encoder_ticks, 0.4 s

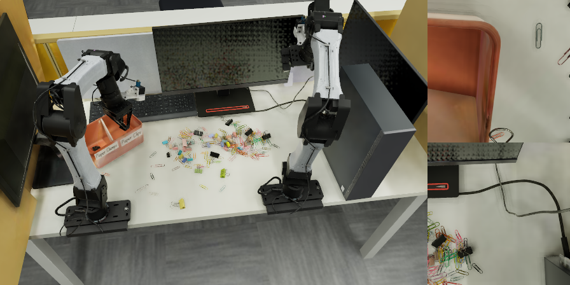R joints -13 76 97 -84 -5 -11, 270 -359 313, 47 -2 -88, -2 -100 1, 95. L joints -15 93 79 -80 8 33, 255 218 146, -10 -11 -99, -73 -66 15, 31. Camera -559 16 977, 64 -8 -76, -12 -99 0
1899,2912,3157,1090,1993,1919,95,1878,3111,2946,1138,2135,2421,31

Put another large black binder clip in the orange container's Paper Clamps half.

1899,2912,3157,1090,1993,1919,95,2151,3092,2828,1251,2176,2783,20
